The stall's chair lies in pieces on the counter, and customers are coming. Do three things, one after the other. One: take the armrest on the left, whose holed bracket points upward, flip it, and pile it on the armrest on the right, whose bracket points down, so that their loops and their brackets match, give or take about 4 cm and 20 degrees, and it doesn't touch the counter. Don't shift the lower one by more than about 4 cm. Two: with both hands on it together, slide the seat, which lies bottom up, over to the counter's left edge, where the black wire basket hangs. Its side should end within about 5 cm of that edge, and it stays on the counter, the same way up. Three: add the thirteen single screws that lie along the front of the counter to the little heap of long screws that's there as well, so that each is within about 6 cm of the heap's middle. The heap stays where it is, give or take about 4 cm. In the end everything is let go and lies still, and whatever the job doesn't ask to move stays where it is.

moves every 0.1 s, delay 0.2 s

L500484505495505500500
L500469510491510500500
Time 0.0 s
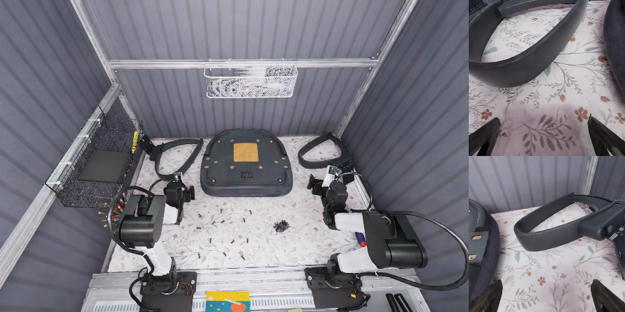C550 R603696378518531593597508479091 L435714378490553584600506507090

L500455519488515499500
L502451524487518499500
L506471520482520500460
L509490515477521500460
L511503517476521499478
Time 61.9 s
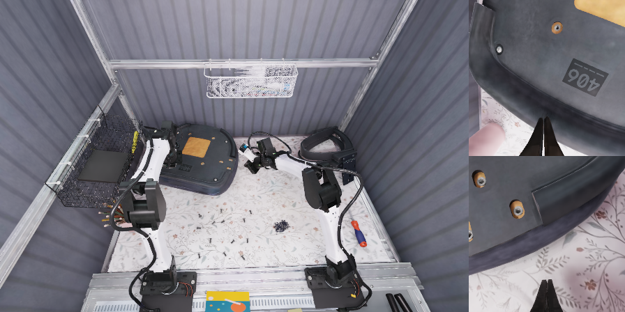C550 R517714410445574539559502580000 L429681387484596524598513514000

R497488508505498506500 L493500507502500503500
R497488508505498506500 L493500507
R497488509505498506500 L493500507
R498488508505498506500 L494500507
R498488508505498506500 L496500506
R498488508505498505500 L498500504
R498489508505498505500 L500498503
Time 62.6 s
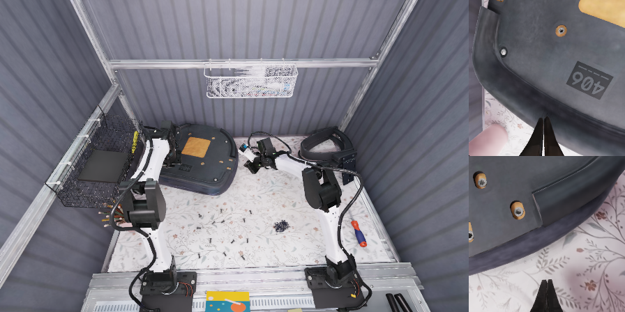C550 R517713410445574539559502581000 L428682388482595525598515514000

R498488508505498505500 L500498503
R498488508504498505500 L500498503
R498488508504499506500 L500498503
R498488508504499506500 L500498503
R498488508504499506500 L500498503
R495490509504499505500 L498505506
R491492510504499505500 L496513509
R489494510504499505500 L495520511
R487496510504499505500 L494524511
R487497509504499505500 L495527509
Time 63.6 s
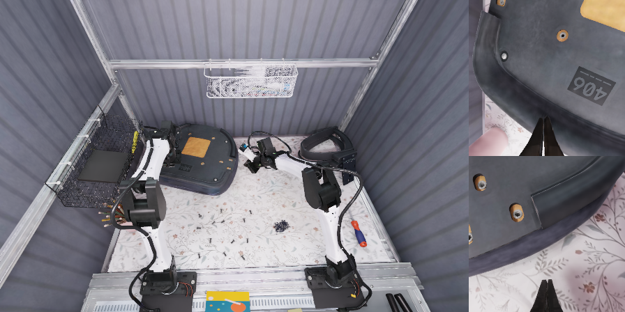C550 R517713411444573539559502581000 L427683390481595526598515514000

R485495509504499505500 L495528509
R483494509503499505500 L495527508
R482494508503499504500 L496525507
R482494507503499504500 L497522505
R483495506502500504500 L498519503
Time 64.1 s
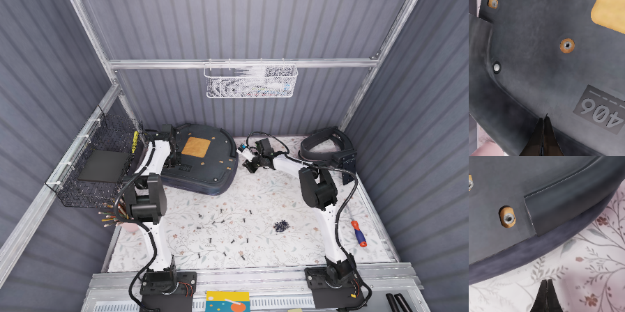C550 R515716413443572540559501581000 L425691394481595526598516514000

R487495505502500503500 L500516500498500499500
R491494505502500503500 L501515496497500498500
R489492502502499504500 L501515488495500498500
R486490500503498505500 L500516480493500498500
R482489498503497506500 L500517474491500498500
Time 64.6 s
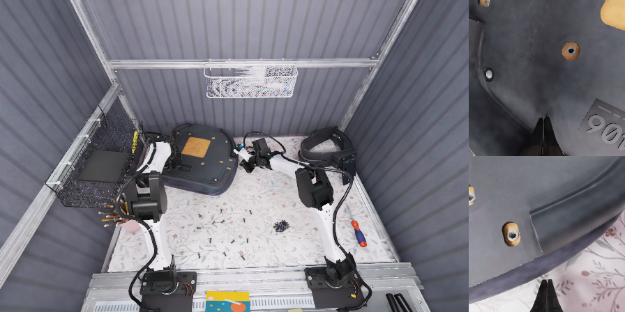C550 R511716414442571540558502582000 L424696396481595526598516514000

R478488496503495507500 L500518468490500497500
R475487497503495507500 L500518462487500497500
R470485497504493508500 L499519455484500497500
R461484498504492509500 L498520450482499497500
R453482499504491511500 L498521444481499497500
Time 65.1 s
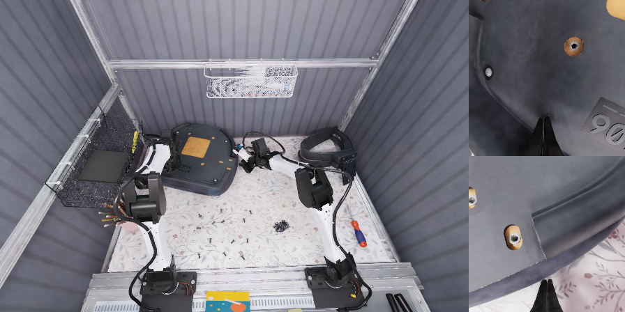C550 R510716414442571539558502582000 L423697394480594526598516514000

R450482502505491511500 L499521442481499497500
R448483502505491510500 L500521443481500497500
R448485500504491509500 L502520445482500496500
R449486498503491509500 L502520447483500496500
R452487495502492508500 L503520448483500495500
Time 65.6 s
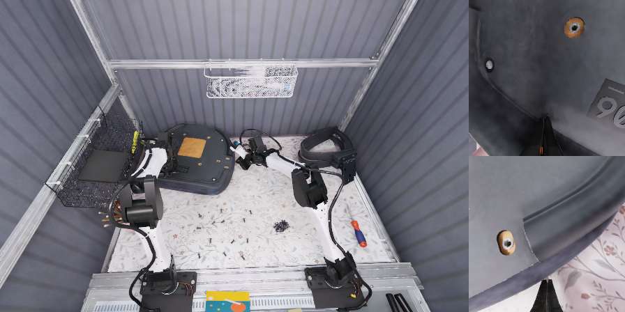C550 R506715418440570540557502582000 L420697388479595524597518515000

R454489494502492508500 L504520451484500495500
R460490490501492507500 L506520456484500495500
R465491487501493507500 L507520459484500495500
R478494490500496504500 L507513473489500495500
R489496494500498502500 L507507484494501496500
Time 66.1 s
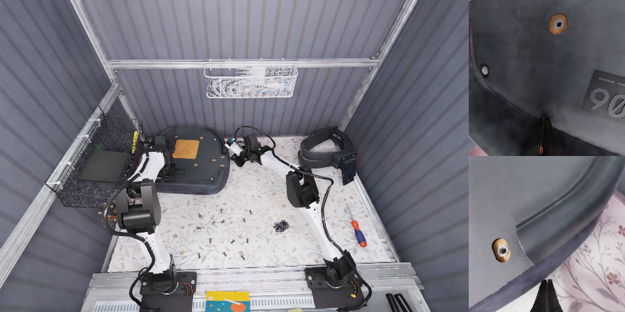C550 R499714423439568540556501583000 L419697383478595524597518515000

R498499499500501500500 L507501494498501496500
R508501503499503498500 L507495504502501496500
R516494497499503499500 L512481505502501496500
R525487491500503499500 L516470503501501497500
R530478486 L521461502499501497500
R523460496506502503500 L519471498498500497500
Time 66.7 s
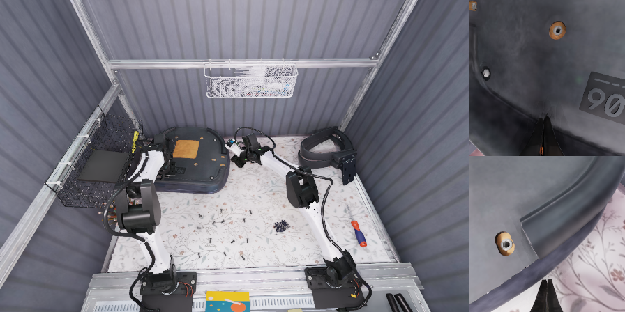C550 R501718420441571537556503583000 L419694385479594526597518515000

R519459494504504501533 L519473488496500497500
R515462488502505498533 L517476477494499497500
R513469483500506496522 L515475476495499497500
R513472478497507495500 L521476470497499496533
R511476474496508494500 L526478461499498495533
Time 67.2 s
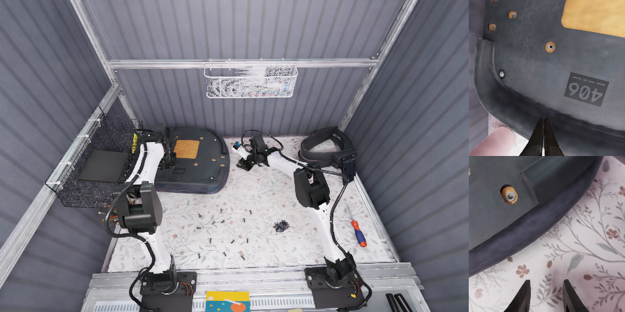C550 R510715414445576536560505580033 L423681386480594527598517514000

R511479470494508494500 L531478454500498494522
R512481467493509493500 L533484450500499494500
R512481467493509493500 L533491450498500493500
R513482466493510493500 L533499451496501493500
R512483465493510493500 L533505452495502493500
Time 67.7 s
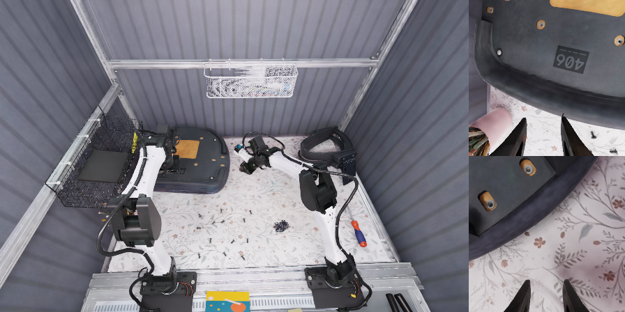C550 R514712403455583532566506575033 L430674374482595527598515514033

R512485465492510493500 L534508453495503494500
R512486465492510493500 L534510453494503494500
R511488474495508494500 L526506464495502495500
R511489472495508494500 L524509464495502495500
R510489469494508494500 L525513462494502495500
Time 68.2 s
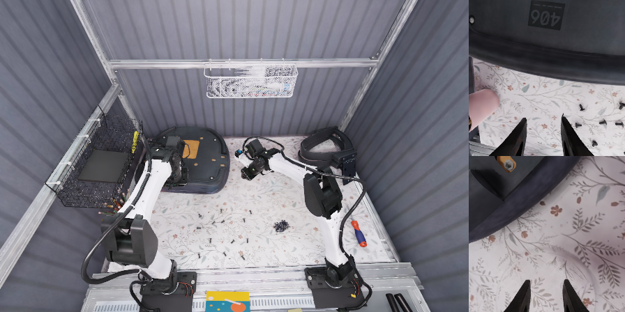C550 R517710391466590526573508568033 L441676360487596523599511508033

R510489464493509493500 L530518456493504495500
R508488471495508495500 L524512465494503495500
R508489471496508495500 L523514466494502495500
R510491469495509494500 L523517464494502496500
R511493464494510493500 L527523458492503496500
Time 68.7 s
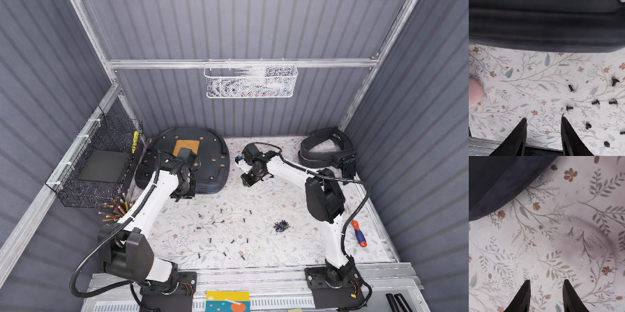C550 R518710380475595520578507562033 L450681349491598519600509501033

R508491471495508494500 L522517467494502496500
R508492471495509494500 L521517470495501495500
R509493471495510494500 L522520469495502495500
R510493466494511493500 L526525463494503495500
R509492471496509495500 L521519470495502495500
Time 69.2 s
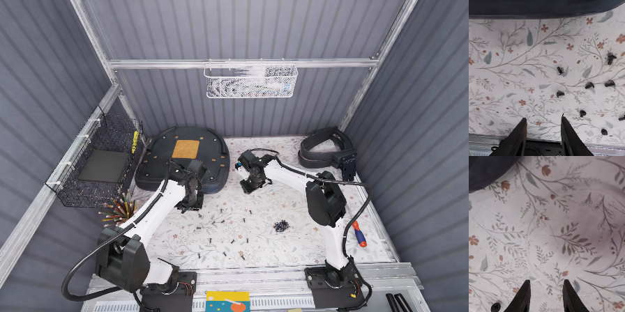C550 R519711370484598513583506555033 L457688339492599512600508495033

R510493471496509494500 L520519471495501495500
R511495471495510494500 L521522470495501495500
R511496469494511493500 L524526465493502495500
R509495473495509494500 L519521470494500495500
R510495476496508494500 L516518475495499495500
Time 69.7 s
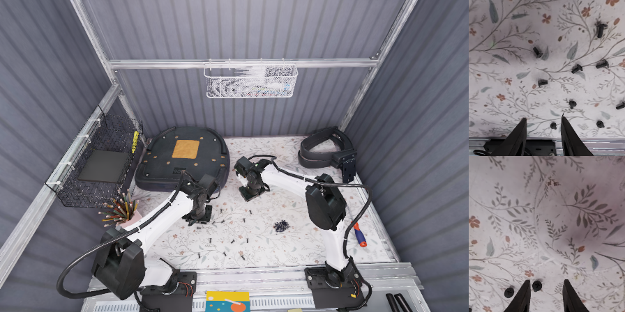C550 R519712360492599507588504547033 L465697330495600507599506487033

R510495480497508495500 L514516478495499496500
R511495481497507495500 L513516477495499497500
R510495483498507495500 L510515478495499497500
R509494485498506496500 L507514480494499498500
R509494486499505496500 L505513481494499498500
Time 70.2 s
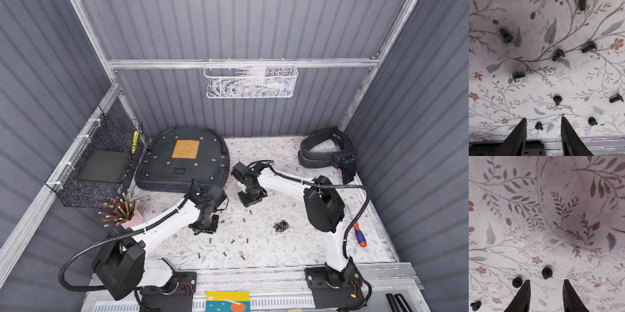C550 R519713353497600501592502540033 L471703324499600504599502484033

R509495488499504497500 L505511482494499499500
R509495488499503497500 L504512481494499499500
R509495488499503497500 L503512481494499500500
R509494488499503497500 L502512481494499500500
R509494490499503497500 L501510482494499500500
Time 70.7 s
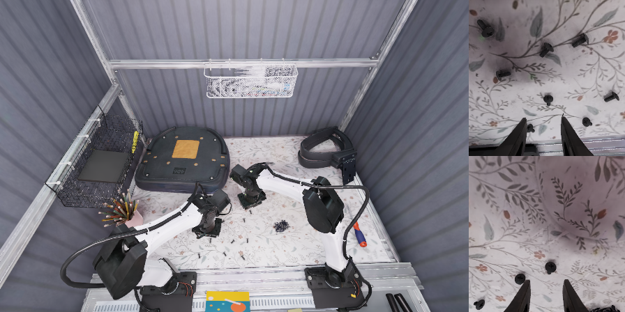C550 R520713350499600499593501536033 L474706322501600504599500484033

R509493491500502497500 L499508484494499500500
R508493493 L498507485494499500500
R508493493 L497506486495499501500
R508493494 L496506486495499501500
R508493494 L496506485494499501500
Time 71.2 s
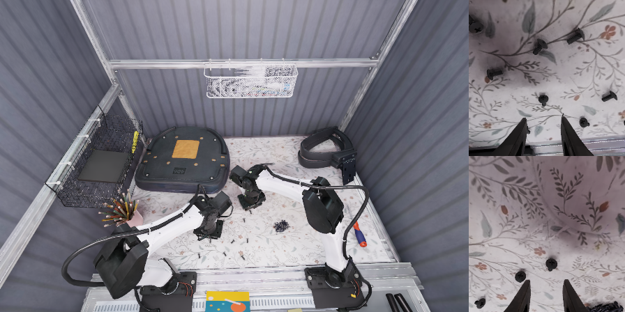C550 R520713349501600498594500534033 L476707321502600503599498484033

R508493494 L496506485494500501500
R508493494 L496506485494499501500
R508493494 L496506485494499502500
R508493494 L495506486495499502500
R507494495 L495506486495500501500
R504495498 L496505486495500501500
R502498499 L495505486495500501500
L496505486495500501500
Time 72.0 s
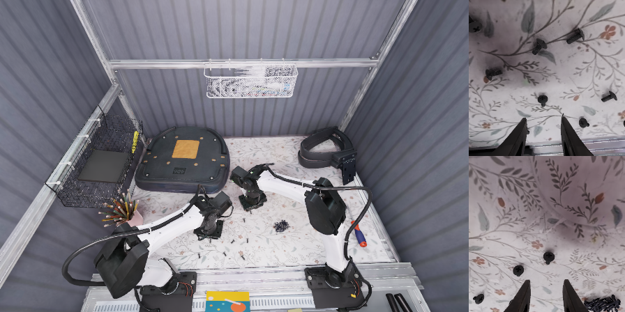C550 R521712347502600498594499534033 L476707320502600503599498484033

L496505486495500501500
L496505486495500501500
L496505486495500501500
L496505486495500501500
L496504488495499501500
L497502491497499501500
L498500494
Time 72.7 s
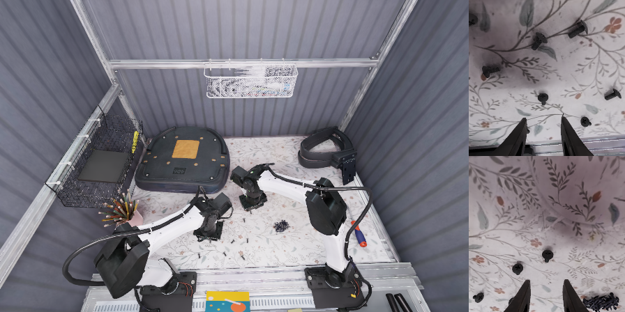C550 R522712347502600498594498534033 L475708319502600501599498483033

L497500495
L497500496
L497500496
L497500496
L497500496
R499507504 L497507499
R498513507 L498513503
R497516509 L498516505
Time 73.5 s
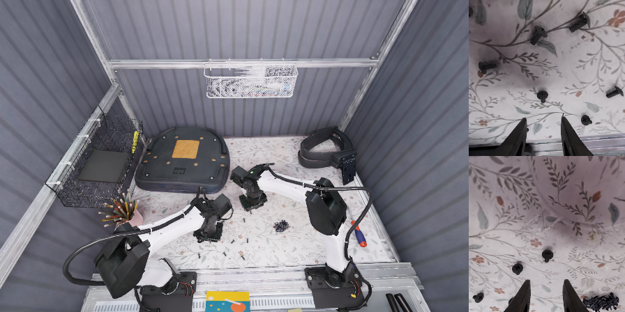C550 R522712347502600498594498534033 L475709318501600500599499484033

R498521509 L501517507
R499524508 L502515507
R499523506 L502511507
R499522505 L502510507
R499521505 L502510506
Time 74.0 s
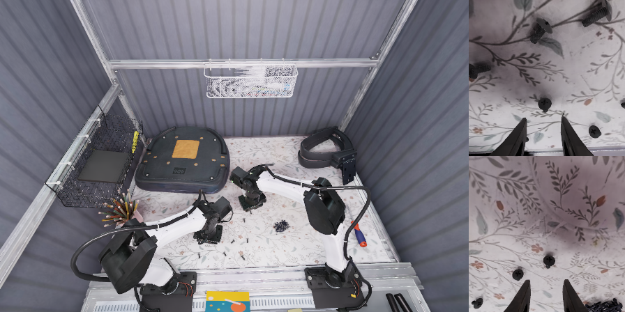C550 R521714348502600499594499534033 L474714317500600498599500484033

R500521505 L501510505
R501521504 L501510504
R501520504 L501509505
R500518504 L501506504
R500516504 L501504504
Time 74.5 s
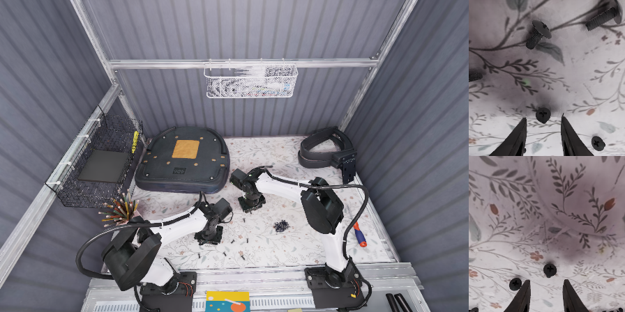C550 R521717348502600499594499533033 L475717318500600498599499484033

R500514504 L500502504
R501513504 L500502503
R502513504 L500502503
R502513504 L500502503
R501513503 L499502503
R501513503 L499502503
R501513503 L499502503
R502513504 L499502503
R502513504 L499502503
R501511503 L500502502
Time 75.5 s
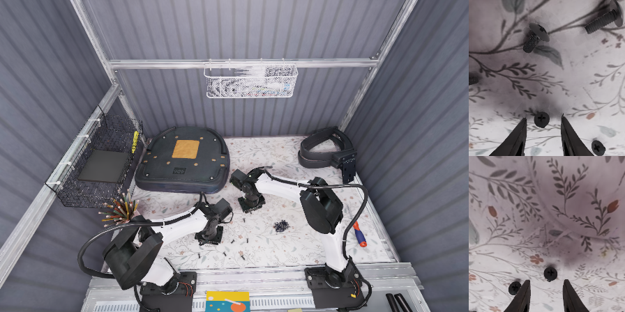C550 R520718348502600499594499533033 L475718318501600499599499484033

R501508503 L500502501
R501508503
R501508503
R502508503
R502508503
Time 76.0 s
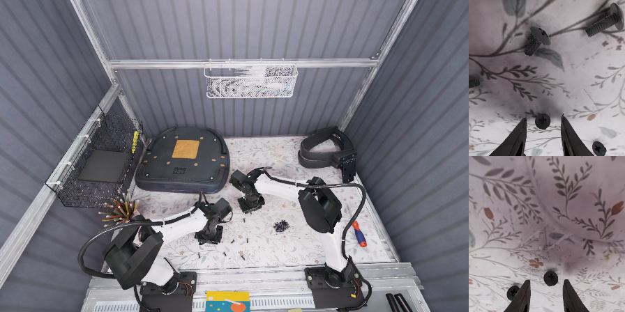C550 R520719348502600499594499533033 L475718319501600499599499484033

R502508503
R502508503
R502508503
R502507502
R501504501
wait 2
R500502500
R500504500
R500506500
R500507500
R500507500
R500507500
R500507500
R500507500
R500507500
R500507500
R500507500
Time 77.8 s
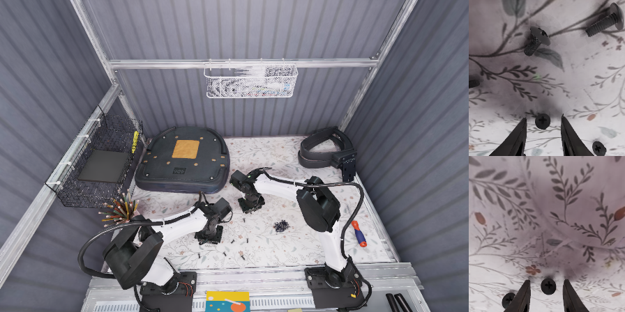C550 R521721349503600498594498534033 L475718319501600499599499484033

R500507500
R500507500500500500468 L500502501500500500467
R500507500500500500468 L500502501500500500467
R502507500500500499486 L498501500500500501487
R504507499499500498487 L498501500500500501487
R504507499499500498487 L497501500499500501487
R506485499 L504485502500501500490
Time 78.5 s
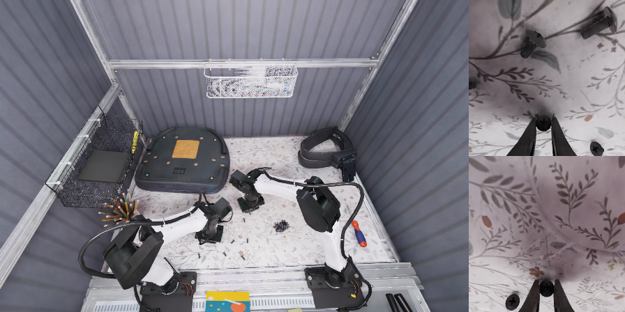C550 R520721349501600499594500534014 L475718319502600499599497484014

R508462499 L510469503500502498490
R521459500500500501490 L525467508501503496490
R531459502501500504490 L536471511501504495490
R541465501501500505490 L540480509500504495490
R544475499501500505490 L541488508499503497490
R541484498500498506490 L542491508499501496490
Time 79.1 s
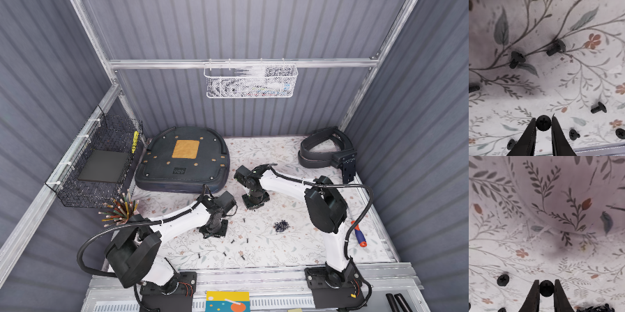C550 R527714350502600498594499533014 L482711323506600500598494480014

R539489497500497507490 L545490510500501495490
R522489500501497508490 L533491507501500496490
R521488502502497509490 L534491508501500495490
R523488502503497510490 L537490509501500495490
R532489500502497510490 L546490513501501494490
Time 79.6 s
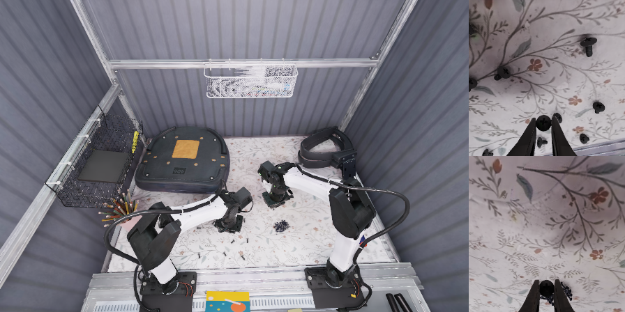C550 R546712350500600496595501531014 L496711326508600498597491476014

R522488501502497508490 L536490509501501495490
R521488502503496508490 L536491508501501495490
R523490501502495509490 L538490508501501495490
R532491499502496509490 L546490511501501494490
R524490501502497508490 L535491507501501495490
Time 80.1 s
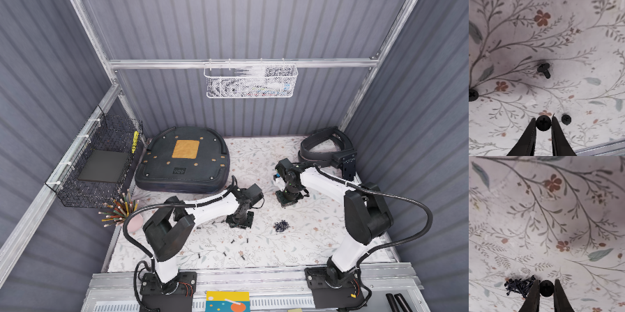C550 R559711350495600497595506531014 L508710331512599499596488474014

R521490500502496508490 L534491506500500495490
R522491499502495509490 L537490507500501495490
R531492498501496509490 L546489510501501494490
R523491499502497508490 L535490505501501496490
R521490499503495508490 L533491503500501496490
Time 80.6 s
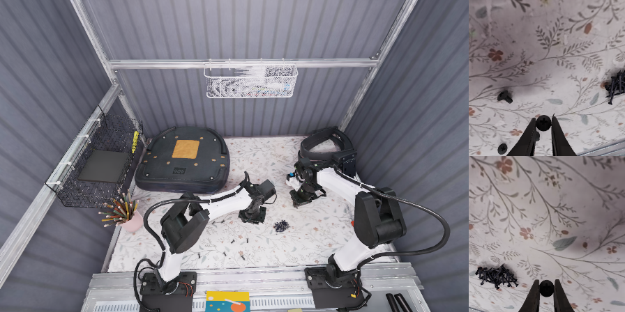C550 R574711351489599497595511530014 L522710336517598499594483472014

R523491497502494508490 L535490504499501496490
R531491497502495509490 L544490508500502495490
R523491497501496507490 L534491504500501496490
R520491496501495508490 L529495501499501497490
R522491497501495508490 L527499500499501497490
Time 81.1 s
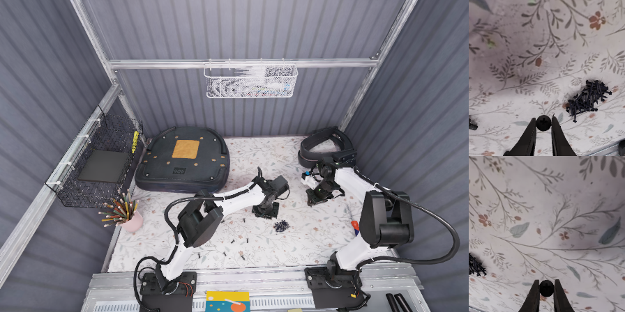C550 R589711352485599498595515529014 L536710340522598500593479469014

R531491499501496509490 L534501504499502496490
R522492501501497508490 L527500501500501497490
R505492503502495507490 L517503497
R492491502502494506490 L509505495
R490491502502496505490 L507506496
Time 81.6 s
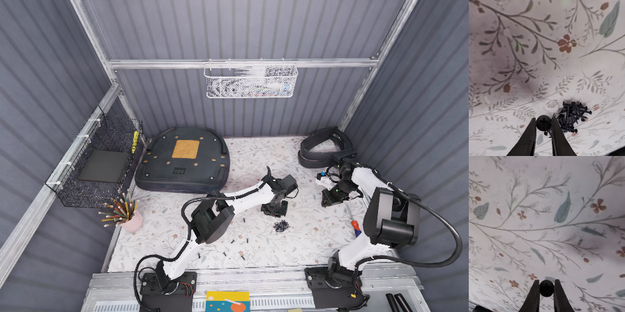C550 R603711351481598498594519529014 L545713343524597499592477468014

R490491502501498505490 L507509496
R478491495500502505490 L507505497500500498514
R466491486500505505490 L508501497500500498509
R460492482499507505490 L508498497500500498508
R457491478500509504490 L508489497
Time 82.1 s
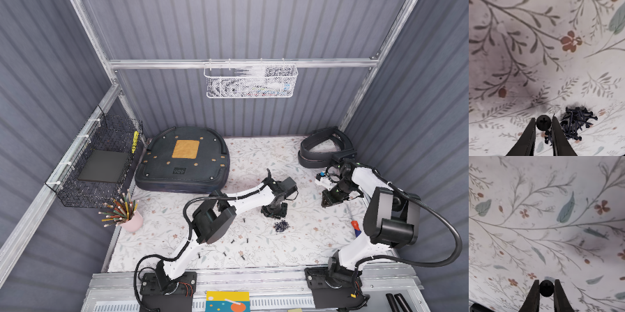C550 R601711350480598497593520532014 L545716342524597499592477468019

R458491481501510504490 L508480497
R457492480500510504490 L508473497
R457492480500511504490 L494474499501501499510
R456493480500512505490 L477480501502502501510
R458494479500512505490 L466483501503503502506
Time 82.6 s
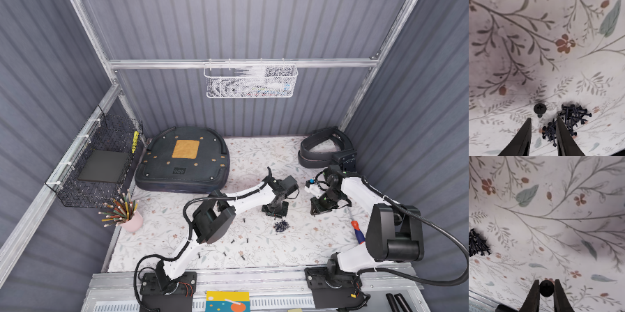C550 R587710340480598496594520527014 L546714343524597499592477467025

R458494479500513505490 L460478506505503501500
R457494479499513505490 L462472512508504498500
R457494480499513505490 L464474514509505498500
R461498482499513504490 L464477515510505498500
R465503483499513504490 L464481515510506499500
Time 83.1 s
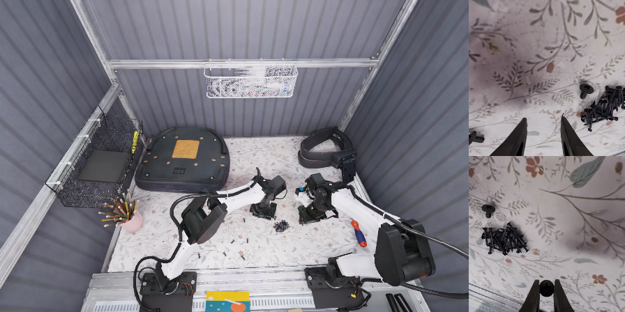C550 R572710330480598496596520520014 L530714342517598496592483466033

R468506485499512504490 L464483515510506500500
R478508492500510504490 L464482516510506500500
R486508500502508504490 L463482516511506500500
R491508505502506504490 L462483515510506500500
R492506505502504503490 L462483515510506500500
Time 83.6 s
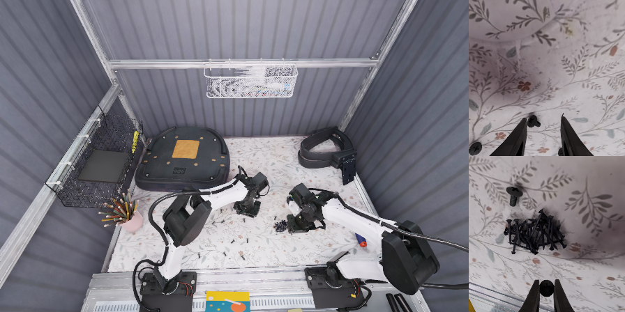C550 R561714323479598495597521512014 L513713345513599500591487461033

R493505504502503503490 L462484516510506501500
R494505503502502503490 L462485516510506501500
R494502502501501503514 L462490515510506502500
R494499502501501503509 L462495515511506502500
R494497502501501502507 L466497514510506502500
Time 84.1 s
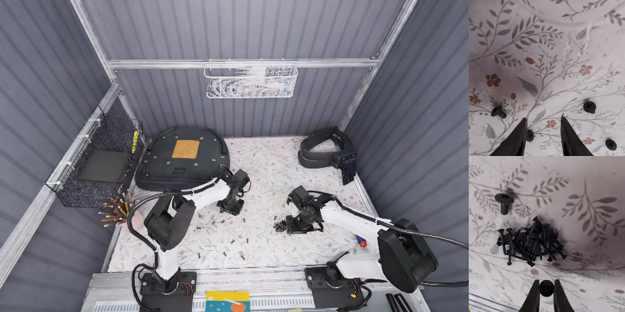C550 R561718323478598496597522508015 L496713348510599504590492456033

R494484502 L480493513509505500500
R495473501 L495488513509504499500
R480472500503503500510 L503486512508504498500
R465475499505506498510 L504486509507503498500
R457484496505508496507 L503486507506502498500
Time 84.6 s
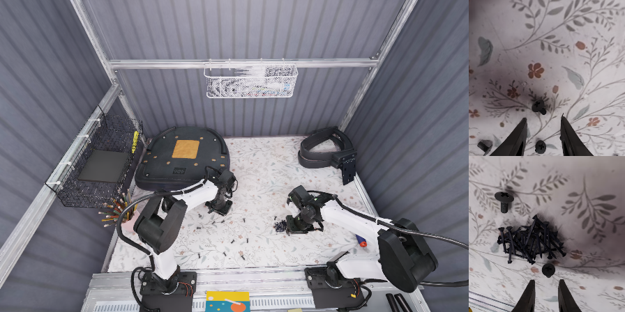C550 R560716323479598496597522508025 L485715350508600507588496453033

R456490498505513494500 L503486507506501499500
R456494501506516493500 L503487507506500499500
R453493503507517494500 L503487507506500498500
R464492507507515498500 L503487506506500498500
R464492507508516498500 L503487506506500498500
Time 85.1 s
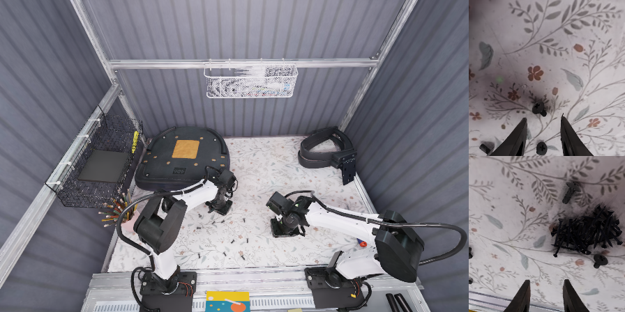C550 R545713319489599500599511507033 L485715350508599507587497451033

R462492504508515497500 L503486506505500498500
R456493502508514496500 L503486506505500498500
R464493501506512497500 L503486506505500498500
R474495502505512497500 L503486506505500499500
R480496502505510497500 L503486506505500499500
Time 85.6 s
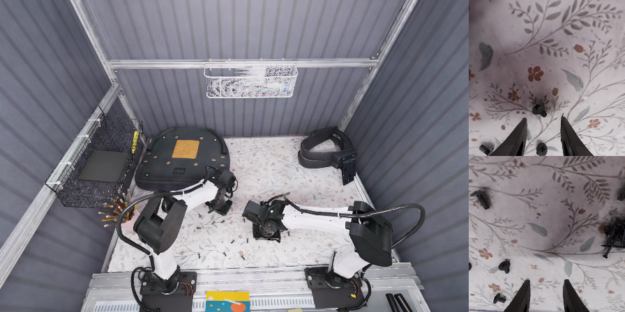C550 R529713319496600508600505496033 L485715350508599508587497451033

R480497500505508497500 L503486506505500498500
R482497499504507498500 L503486506505500498500
R485496500504506499500 L503486506505500498500
R487495501503506499500 L503486506505500498500
R488495501503505499500 L503486506505500499500
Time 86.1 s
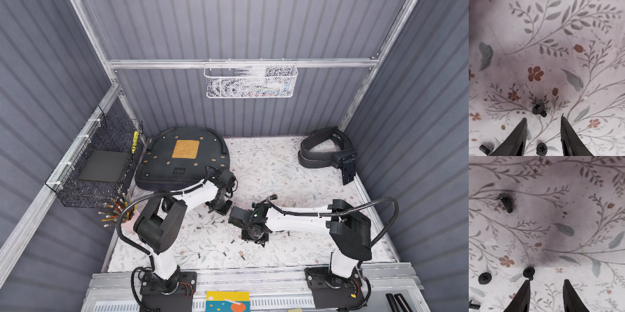C550 R521715318501599511599500488033 L485715350508599508587497451033

R488495500503504499500 L503487506505500499500
R488495500503504499500 L502491505504500499500
R489495499503503499500 L502494504
R492494500503503500500 L502494504
R495494500502502500500 L502494504
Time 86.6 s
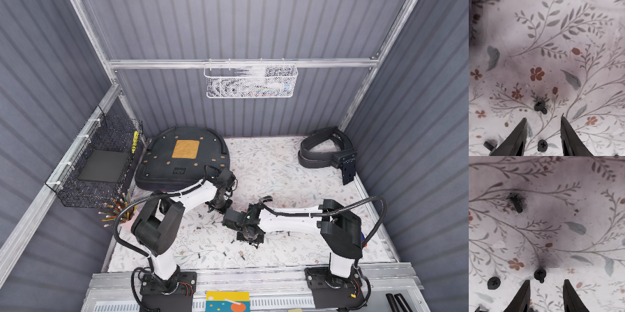C550 R518716318504599513599498484033 L485713351509599510587497451033

R496493501 L502495503
R496493501 L502495503
R496493501 L502495503
R496493501 L502495503
R496493501 L502495503
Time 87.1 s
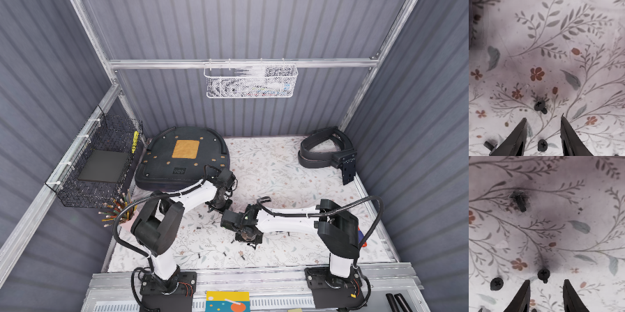C550 R517716318505599513599498483033 L485713351509599510587497451033

R496493501 L502496503
R496493501 L502497503
R496493501 L501499502
R496494501
R498497500 L501499502
hold
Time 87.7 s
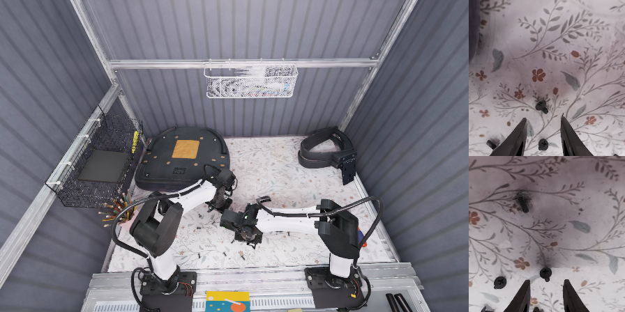C550 R516715318504599514598498482033 L485712352509599512587498451033

hold
hold
hold
hold
hold
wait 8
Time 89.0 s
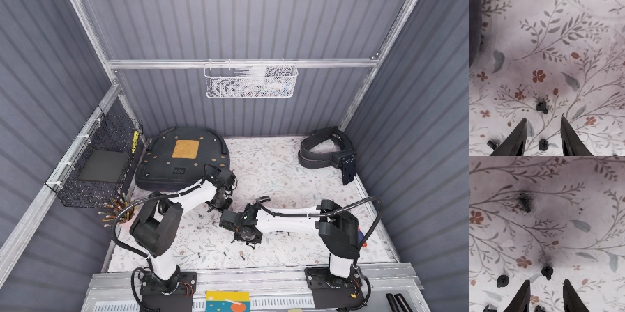C550 R516715318504599514598498482033 L486712352509599512587498451033

hold
R500505498 L499507499
R500511497 L499514499
R501516497 L498520499
R502520496 L496526496
R503519497 L495527494497500502500
R502517498 L495526493496500503500
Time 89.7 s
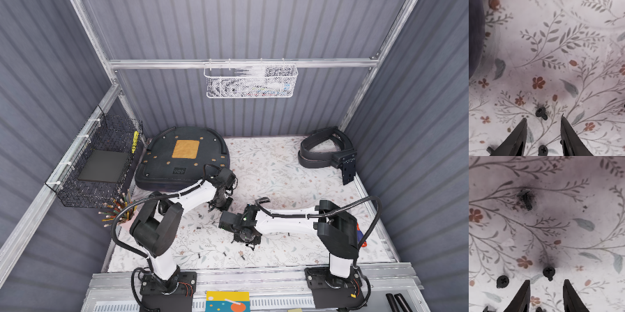C550 R515717317504599514598498482033 L487712354511598515587498451033

R502512500501501501467 L496521493497500502468
R502508500501501501467 L495517493497500502467
R503506500500500500487 L495515492496500502486
R504506499500500499487 L494515491496500503493
R504506499500500499487 L495515491496500503493
